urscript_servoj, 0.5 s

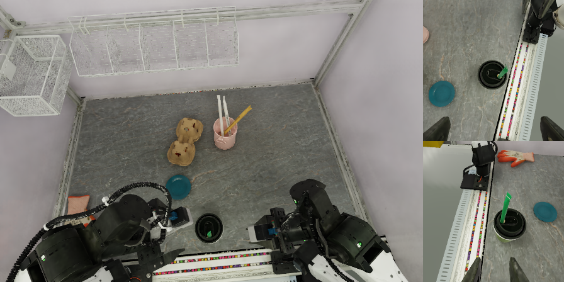R joints 32 44 57 -67 -45 -47, 81 -113 264, -4 82 -56, 100 6 3, 29. L joints -56 63 86 -77 13 13, 105 79 315, 12 -59 -80, -96 -26 6, 90. Camera 54 -17 895, 43 -2 -90, -9 -100 -2
servoj([0.5622, 0.7721, 0.9998, -1.1701, -0.7890, -0.8196]) # right
rq_move(174) # right
servoj([-0.9806, 1.0980, 1.4970, -1.3447, 0.2283, 0.2277]) # left
rq_move(4) # left

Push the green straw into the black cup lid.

servoj([0.5633, 0.7781, 1.0263, -1.2016, -0.8033, -0.8320]) # right
rq_move(172) # right
